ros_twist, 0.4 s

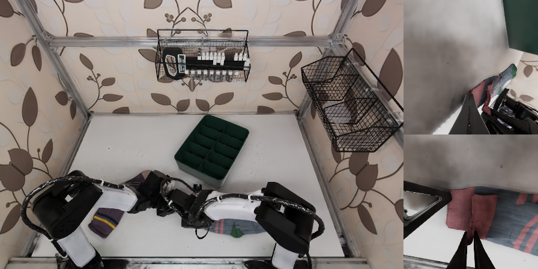R 165 -24 31, 20 13 -97, 0 -99 -13, 10. L 225 27 12, 11 -67 -73, 12 -72 68, 0. Camera -139 -60 892, 64 1 -77, 1 -100 -1

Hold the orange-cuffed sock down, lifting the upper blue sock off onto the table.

right_twist: {linear: {x: 0.011, y: -0.059, z: 0.079}, angular: {x: 0.01, y: 0.00, z: -0.40}}
right_gripper: {position: 0.000}
left_twist: {linear: {x: 0.000, y: -0.002, z: 0.001}, angular: {x: -0.01, y: 0.01, z: 0.00}}
left_gripper: {position: 0.000}
